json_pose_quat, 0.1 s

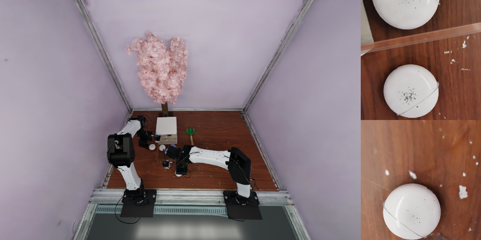R 147 60 68, 0 12 -99, 100 1 0, 55. L 325 296 71, -6 -18 -98, -99 12 4, 68. Camera -116 50 876, 64 2 -77, 1 -100 -1
{"right": {"position": [0.147, 0.060, 0.068], "rotation": [0.042, -0.702, -0.710, -0.045], "gripper": 0.055}, "left": {"position": [0.325, 0.296, 0.071], "rotation": [0.084, 0.660, -0.745, 0.047], "gripper": 0.068}}

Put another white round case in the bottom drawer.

{"right": {"position": [0.142, 0.063, 0.072], "rotation": [0.060, -0.701, -0.708, -0.064], "gripper": 0.054}, "left": {"position": [0.329, 0.296, 0.070], "rotation": [0.062, 0.649, -0.756, 0.054]}}
